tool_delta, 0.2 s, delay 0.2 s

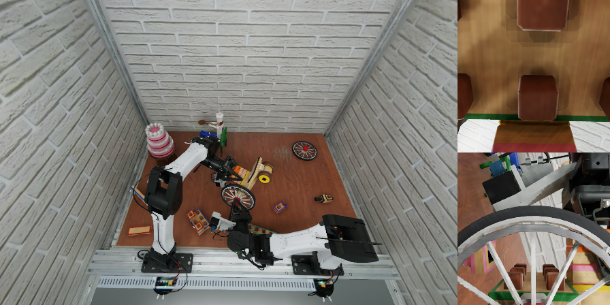R 36 709 299, -17 11 98, 26 -95 15, 28. L 60 661 398, 90 18 -40, 35 25 90, 31. Camera 889, 1 79 62, 100 -1 0

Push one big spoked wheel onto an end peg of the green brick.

R469503511492488495472 L495471506503499489469
